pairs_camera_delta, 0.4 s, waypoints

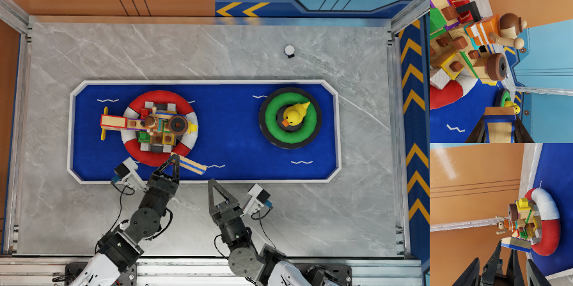R -5 103 698, -42 -89 18, -5 22 97, 50. L -103 45 714, 33 -85 41, 29 -32 -90, 30. Camera 860, 1 -10 -100

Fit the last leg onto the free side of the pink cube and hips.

R: position x=-3 y=-11 z=-2 rotation rx=+0.4 ry=-0.3 rz=+0.4 grip=-1 | L: position x=+21 y=-20 z=-4 rotation rx=+6.7 ry=+13.7 rz=-3.4 grip=-30
